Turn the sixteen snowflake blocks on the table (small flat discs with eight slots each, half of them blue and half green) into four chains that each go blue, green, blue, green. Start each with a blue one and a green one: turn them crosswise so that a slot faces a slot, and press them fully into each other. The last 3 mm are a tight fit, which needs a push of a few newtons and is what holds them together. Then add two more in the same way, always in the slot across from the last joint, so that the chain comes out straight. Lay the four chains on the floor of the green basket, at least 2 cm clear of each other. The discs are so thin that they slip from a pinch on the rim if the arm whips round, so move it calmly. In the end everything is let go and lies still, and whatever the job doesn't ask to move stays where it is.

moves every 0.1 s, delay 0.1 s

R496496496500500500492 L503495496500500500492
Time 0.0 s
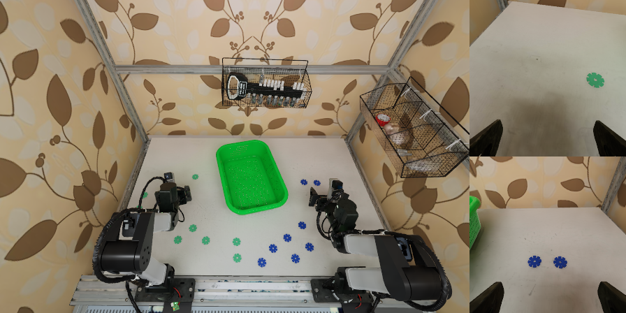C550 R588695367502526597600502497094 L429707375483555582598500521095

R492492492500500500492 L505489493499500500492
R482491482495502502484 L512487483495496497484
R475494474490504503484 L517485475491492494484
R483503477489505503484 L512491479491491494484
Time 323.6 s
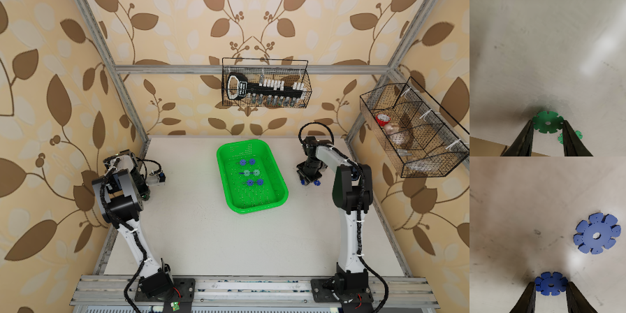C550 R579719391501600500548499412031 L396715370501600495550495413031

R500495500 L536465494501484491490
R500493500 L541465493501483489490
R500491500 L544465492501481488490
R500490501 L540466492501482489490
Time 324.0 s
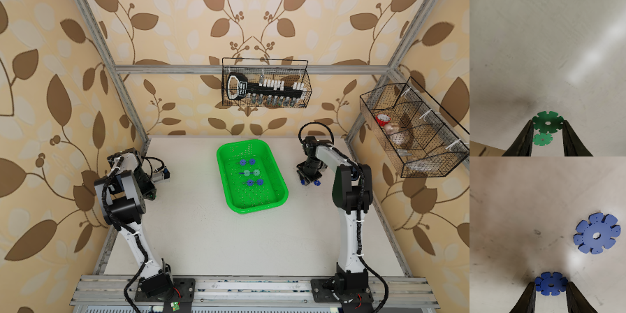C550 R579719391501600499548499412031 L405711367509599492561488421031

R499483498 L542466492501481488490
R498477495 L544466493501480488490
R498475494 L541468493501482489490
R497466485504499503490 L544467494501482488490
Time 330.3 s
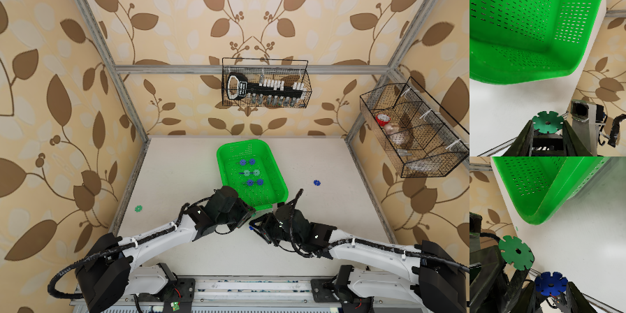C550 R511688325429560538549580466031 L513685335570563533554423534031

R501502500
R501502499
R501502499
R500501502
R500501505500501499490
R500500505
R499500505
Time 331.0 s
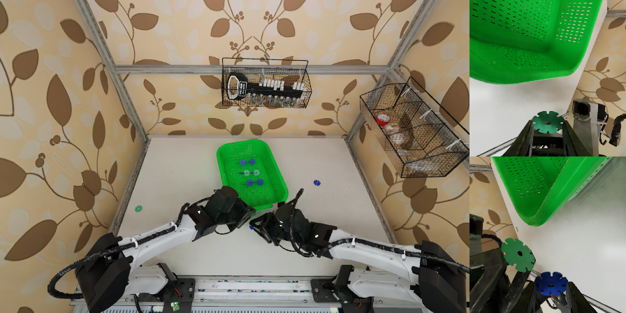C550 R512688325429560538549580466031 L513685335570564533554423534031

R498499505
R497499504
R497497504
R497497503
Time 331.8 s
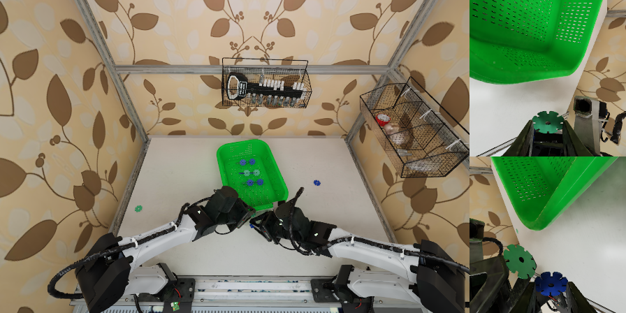C550 R512688327430560539549580465031 L513685335570564533554423534031

hold
hold
hold
hold
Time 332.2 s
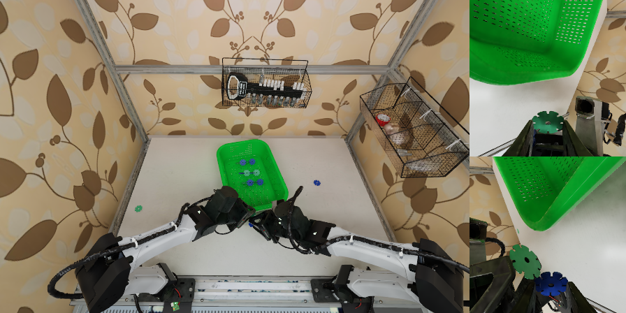C550 R511687327430560539549580466031 L513685336569564533554423534031

hold
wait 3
R500499502500500501490
R500498504500499502490
R500497504
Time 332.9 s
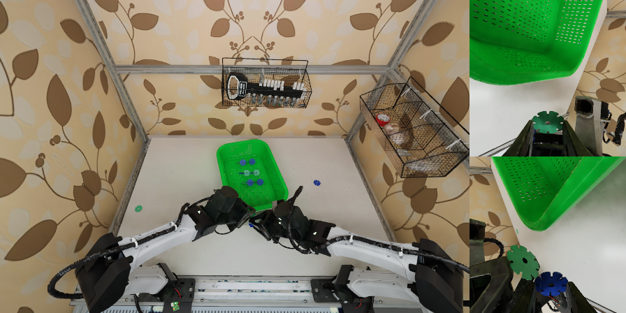C550 R511687327430560538549580465031 L513685336569564533554423534031

R499496504
R498496502
R498496502
R499498502
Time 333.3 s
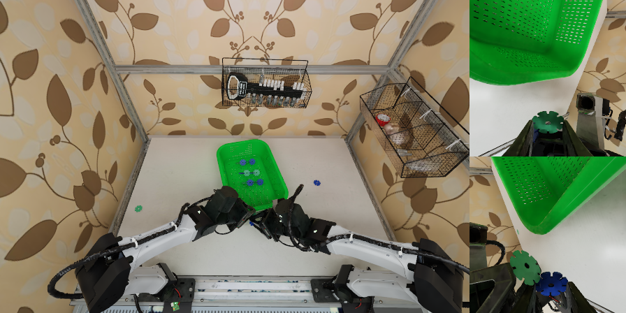C550 R512687328430560538549580465031 L513685336569564533554423534031

R499498502
R499498503
R499497503
R500498503
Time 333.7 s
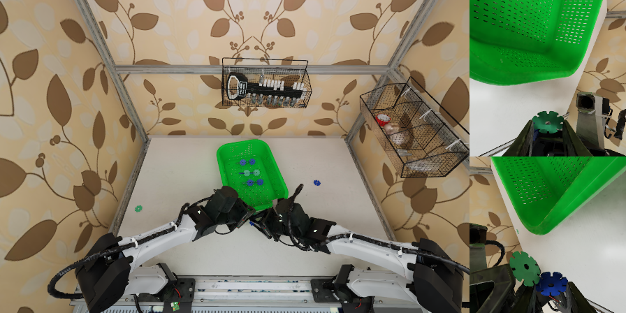C550 R512687329429560537549580465031 L513685336569564533554423534031

R500498503
R500497504
R500497504
R500497504
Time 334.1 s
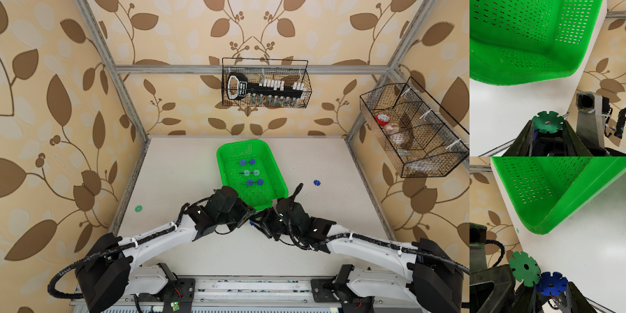C550 R512687329429560536549580465031 L513685336569564534554423534031

R500497504
R500497504
R500497504
R500498504
R500498503
R500498503
R500498503
R500498503
R500498503
R500498502
R500498502
R500498502
R500498502
R500498502
R500498502
R500499502
R500499502
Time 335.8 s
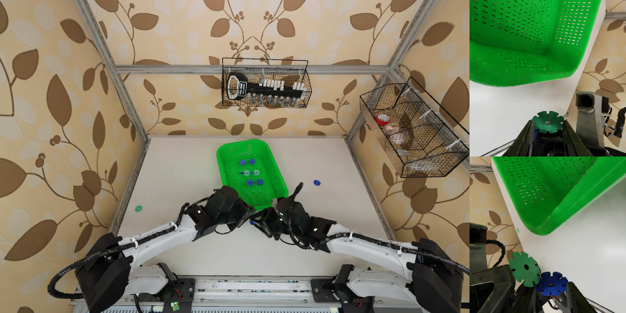C550 R512687329428559537549580465031 L513685336569563534554423534031

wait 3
R499499500
R498499499 L500501498
R498499499
R498499499
R497499500 L500501498
R497499500
R497499500 L500501498
R497498501
R498498501
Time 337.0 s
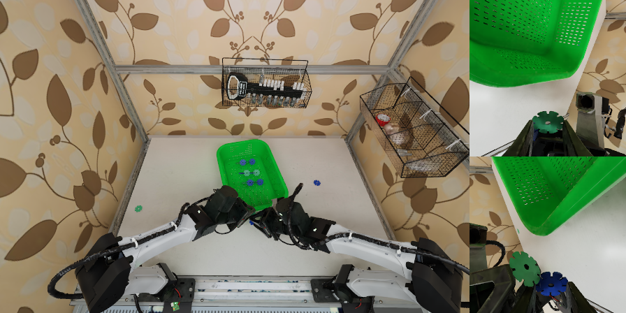C550 R511687329429560537549580465031 L513685336569564534554423534031

R498497501
R499497501 L502499499
R499497501 L502499499
R499497501 L502499499
R499497501 L502499499
R499497501 L502499499
R499497501
R499497501
R499497501
R499498501
R499498501
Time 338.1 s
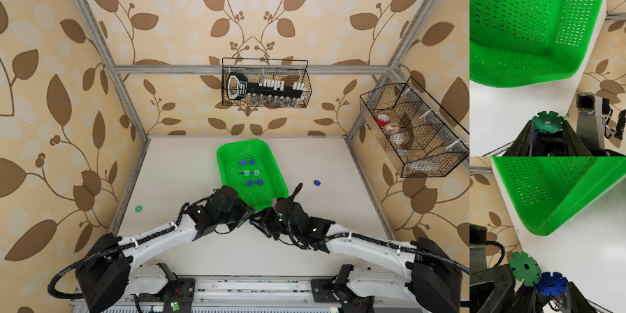C550 R511687329429560537549580465031 L512685336569564534554423534031

R499498501
R499498500
R500499499
R499499500
R499500500
R498500500
R498500500
R498500501
R498498502 L501499499
R498498502 L501498499
R498498501 L501498499
R498498501 L501498499
R498498501 L501498498
R498498501 L502498498
R498498501 L502498499
R498498501 L502498498
R498498501 L501498498
R498498501 L501498498
R498498501 L502498498
R498498501 L502498498
R498498501 L502498498
R498498501 L502498498
R499498500 L502498499
R500498499 L501498498
R499498500 L502498498
R498499500 L502498499
R498499500 L501498499
R497500501 L501498499
R497499501 L501498499
R497499502 L502498499
R498499502 L502498499
R498499502 L502498498
R498498501 L502497498
R498498501 L502498498
R498499501 L502498498
R498498501 L502498498
R498498501 L502497498
R498498501 L502498498
R498499501 L502498498
R498498501 L502497498
R498498501 L502498498
R498498501 L502498498
R498498501 L502498498
R499498500 L502497498
R499498499 L502497498
R499499500 L502498498
R498499500 L502498498
R497500501 L502498498
R496501501 L502497498
R496500501 L502497498
R497499502 L502497498
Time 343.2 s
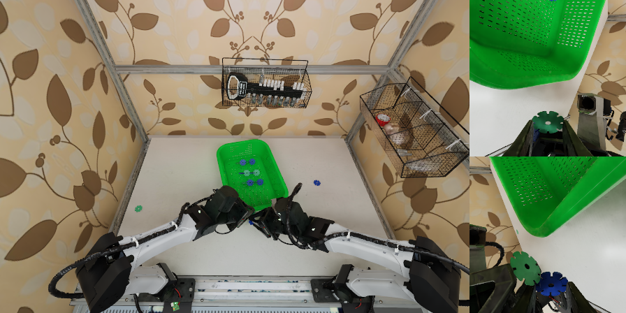C550 R511688330429560537549580465031 L512686337568565535555424535031

R498499502 L503497498
R498499502 L503497498
R498499501 L503497498
R498499501 L503497498
R498499502 L503497498
R498499502 L503497498
R498499502 L503497498
R498499501 L503497498
R498499501 L503497498500502498490
R498499501 L503497498
R498499502 L503497498
R498499502 L503497498
R498499501 L503497498
R499498500 L503497498
R500498499 L503497498
R500499496 L503497498
R500501494 L503497498
R500501494 L503497498
R500503493 L503497498
R501504492 L503497498
R501505491 L503497498
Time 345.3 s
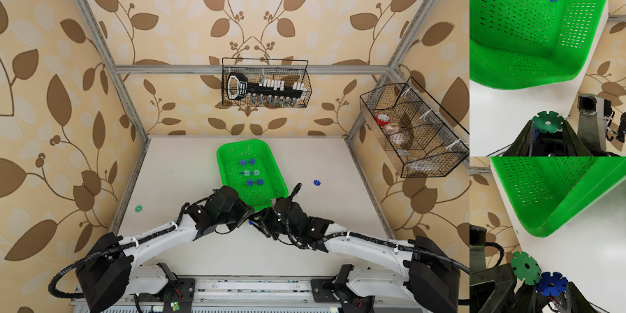C550 R511688330430560538549580465031 L512686337567565535555424535031

R501506490 L503497498500502498490
R501506490 L503497498
R501506490 L503497498
R501506490 L503497498
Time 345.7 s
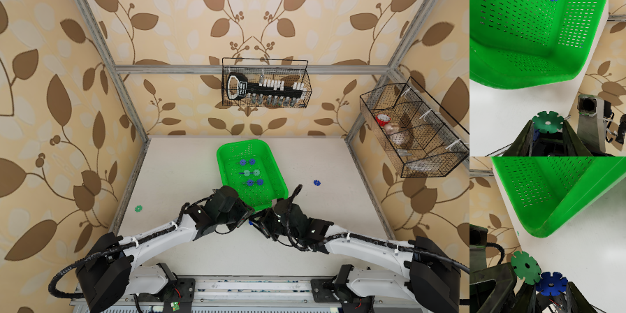C550 R511688329430560540549580465031 L512686336568565535555424535031

R501506490 L503497498
R501506490 L503497498
R501506490 L503497499
R501506490 L503497499
R501506490 L503497499
R501506490 L503497499
R501506490 L503497499
R501506490 L503497499
R501506490 L503497499
R501506490 L503497499
R500506490496497499490 L503497499
R499505490495496496490 L503497499
R499506490499495498490 L503497499
R499507491504495500490 L502497499
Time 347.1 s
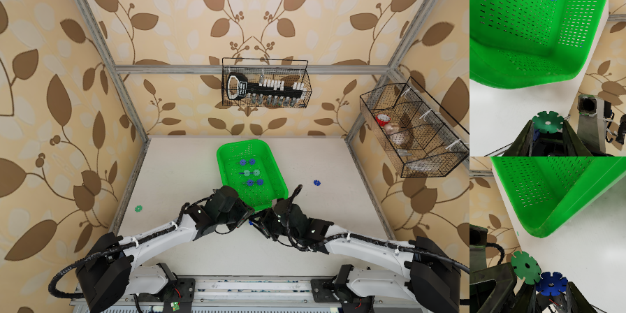C550 R511688329431560539549580465031 L512686336568565534555424535031

R498507491505498504490 L502497499
R497507492504501508490 L502497499
R498505492498502505490 L503496499501501497490
R498503491492501502490 L504495500502501497490
